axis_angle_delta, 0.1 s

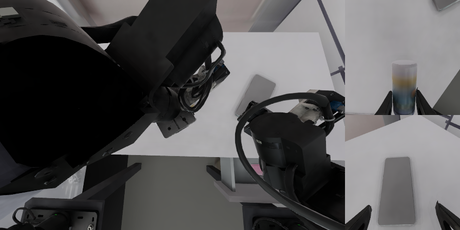R 310 -243 230, 71 -39 -58, -51 -86 -6, 90. L 308 -3 265, 19 -31 -93, -85 -53 0, 32. Camera 229 7 553, 21 2 -98, 3 -100 -1

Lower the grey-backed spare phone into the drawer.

right position: -0.1 -0.5 0.3; rotation: -0.97 0.07 0.23 4.7; gripper: 9.0
left position: -0.6 -0.4 1.4; rotation: -0.80 -0.59 -0.03 1.8; gripper: 0.0
